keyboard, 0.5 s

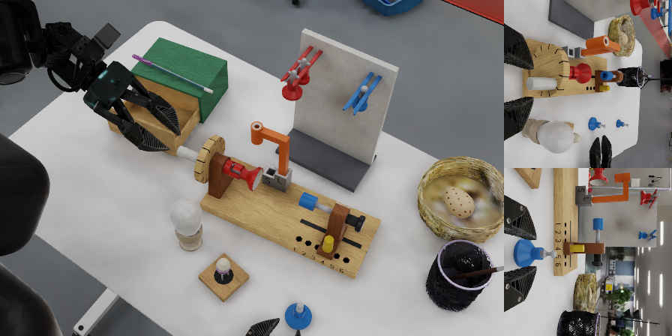R 55 928 350, 52 9 85, 85 -1 -53, 34. L -146 830 663, 75 53 -40, -47 -1 -88, 35. Camera 967, 0 81 59, 100 0 0

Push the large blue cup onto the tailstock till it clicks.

R> d5 f7 w8 j1
